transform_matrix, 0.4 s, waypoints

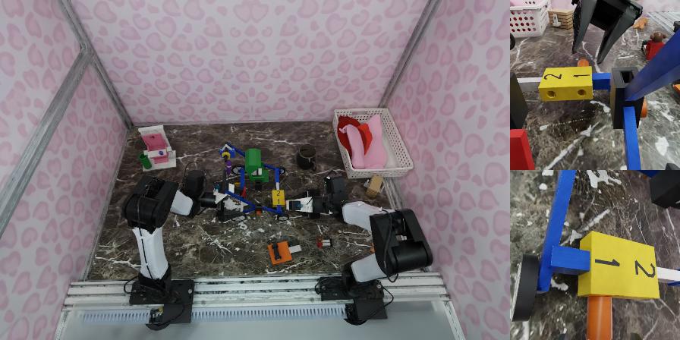R 286 -145 63, 36 70 -61, 87 -1 50, 38. L 290 51 72, -1 -98 -19, -100 1 0, 87. Camera -178 11 986, 55 -1 -83, -2 -100 0
right matrix: -0.343 0.866 0.365 0.286 0.711 -0.015 0.703 -0.145 0.614 0.500 -0.611 0.063; gripper: 0.038
left matrix: -0.007 -1.000 -0.012 0.290 -0.185 0.013 -0.983 0.051 0.983 -0.004 -0.185 0.072; gripper: 0.087

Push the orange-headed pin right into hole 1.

right matrix: -0.333 0.867 0.371 0.290 0.715 -0.024 0.698 -0.144 0.614 0.498 -0.612 0.061
left matrix: -0.002 -1.000 -0.013 0.290 -0.186 0.013 -0.982 0.052 0.982 0.000 -0.186 0.072; gripper: 0.086
